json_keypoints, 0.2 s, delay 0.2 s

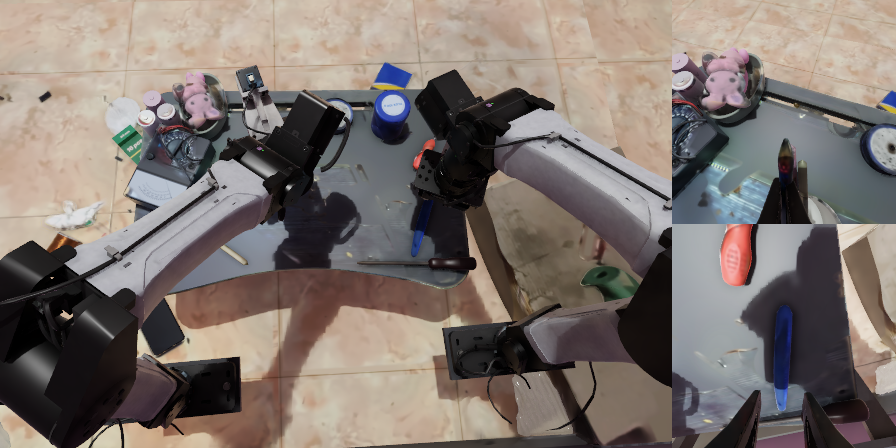R 257 -184 331, -1 0 -100, -43 -90 1, 31. L 381 92 375, 70 23 -68, 27 -96 -4, 5. Camera 64 30 966, 25 -6 -97, -12 -99 3
{"right": {"points": [258.7, -183.2, 450.5, 268.7, -160.5, 330.3, 246.3, -206.8, 330.7]}, "left": {"points": [297.3, 64.6, 456.2, 384.5, 79.9, 374.2, 377.7, 103.9, 375.3]}}

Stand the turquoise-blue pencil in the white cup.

{"right": {"points": [258.6, -183.0, 450.5, 268.7, -160.3, 330.3, 246.2, -207.1, 330.7]}, "left": {"points": [292.2, 64.8, 437.0, 377.8, 80.3, 353.6, 372.4, 99.5, 354.1]}}
